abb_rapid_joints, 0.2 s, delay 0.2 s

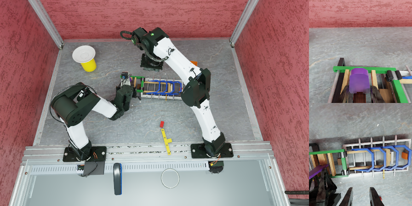R joints 41 129 139 -91 9 51, 364 -28 185, 20 -2 -98, -18 -98 -1, 26. L joints -43 103 30 51 -37 -15, 363 101 83, 95 -7 -31, -7 -100 2, 31. Camera -195 -17 917, 46 -2 -89, -3 -100 0
T_ROB_R: MoveAbsJ [40.6,129.3,139.1,-91.1,8.6,50.6], vmax, fine, tool0;
T_ROB_R: g_MoveTo 26.1;
T_ROB_L: MoveAbsJ [-43.3,103.0,30.5,50.6,-36.5,-15.2], vmax, fine, tool0;
T_ROB_L: g_MoveTo 30.6;

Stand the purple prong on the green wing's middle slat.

T_ROB_R: g_MoveTo 26.5;
T_ROB_L: MoveAbsJ [-43.0,102.5,30.5,50.5,-36.3,-15.1], vmax, fine, tool0;
T_ROB_L: g_MoveTo 28.4;
